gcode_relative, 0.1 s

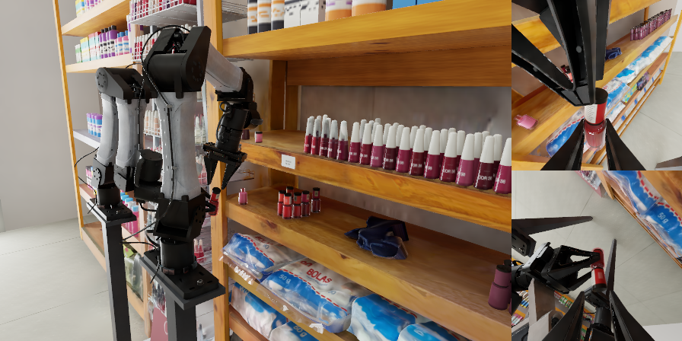R 186 -73 136, -23 15 -96, 61 -74 -26, 36. L 182 -50 72, 79 -57 -24, -62 -72 -31, 28. Camera -273 -844 379, 59 78 -23, 80 -60 0

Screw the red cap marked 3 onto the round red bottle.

T1 G91 G1 X-0.3 Y1.0 Z-2.8 A0.0 B0.0 C0.0 S36.9
T2 G91 G1 X0.0 Y0.0 Z0.0 A0.0 B0.0 C0.0 S15.0
